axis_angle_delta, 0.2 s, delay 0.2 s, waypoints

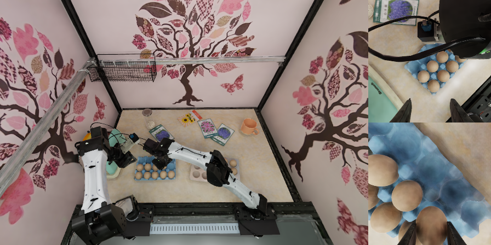R 238 172 70, 13 15 -98, 71 -70 -1, 37. L 209 307 220, 33 -33 -88, -70 -71 0, 49. Camera -131 43 888, 64 0 -77, -1 -100 -1

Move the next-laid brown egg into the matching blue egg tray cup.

right position: 0.0 -0.2 -1.7; rotation: -0.85 0.47 0.24 2.1; gripper: 3.3
left position: 0.0 0.0 0.0; rotation: 0.36 -0.81 0.47 0.2; gripper: 4.9
